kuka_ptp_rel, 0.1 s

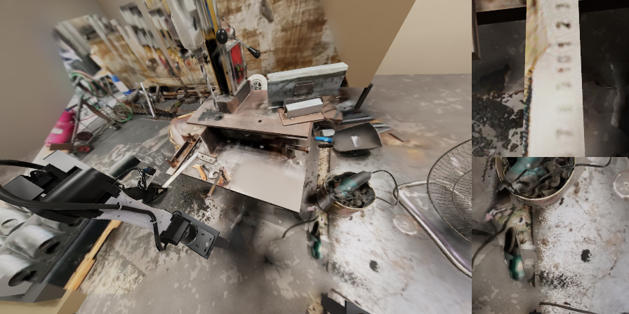R joints -13 78 99 -85 -5 -12, 277 -357 300, 46 -1 -89, 1 -100 1, 92. L joints 90 96 50 -52 38 98, 100 546 37, 61 -9 -79, -10 -99 3, 25. Camera 53 3 549, 49 41 -77, 42 -88 -21

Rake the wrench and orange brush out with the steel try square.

L: PTP_REL {A1 -0.08, A2 0.20, A3 -0.32, A4 0.75, A5 -0.06, A6 -0.18}
L: GRIP(13.9)
